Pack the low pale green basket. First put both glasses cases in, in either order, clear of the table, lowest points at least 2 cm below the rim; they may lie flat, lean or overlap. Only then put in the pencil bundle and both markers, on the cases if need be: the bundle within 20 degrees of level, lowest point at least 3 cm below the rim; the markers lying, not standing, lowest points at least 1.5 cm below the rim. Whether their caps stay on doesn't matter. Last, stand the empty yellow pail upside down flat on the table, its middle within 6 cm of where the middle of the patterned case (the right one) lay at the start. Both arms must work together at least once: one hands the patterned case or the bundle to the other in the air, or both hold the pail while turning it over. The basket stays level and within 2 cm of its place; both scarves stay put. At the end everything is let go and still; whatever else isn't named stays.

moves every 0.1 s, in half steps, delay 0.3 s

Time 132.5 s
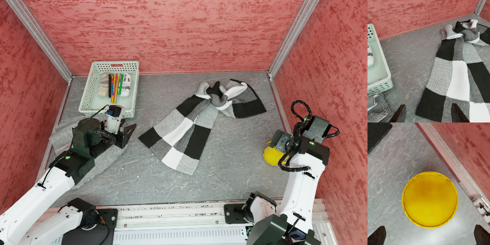C560 R601676330526586543585500448094 L452664346543544579588500452048

hold
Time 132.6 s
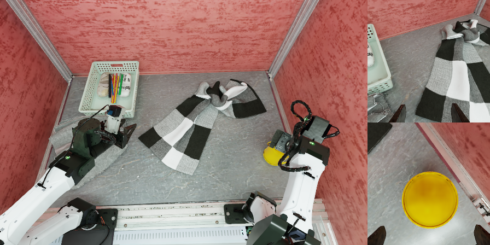C560 R601676330526586544586500448094 L452664346543544579588500452048

done
